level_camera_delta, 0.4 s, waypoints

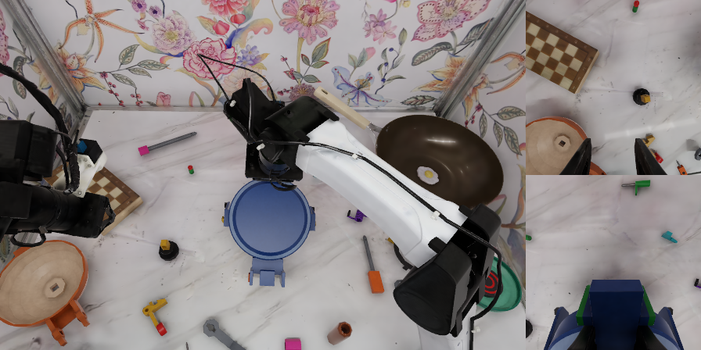R 27 513 378, 0 90 43, 100 2 -4, 30. L -284 492 260, 7 91 41, 99 0 -17, 41. Camera 696, 1 81 58, 100 -1 0

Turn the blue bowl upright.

R515482496507496499470 L507496501496503485487
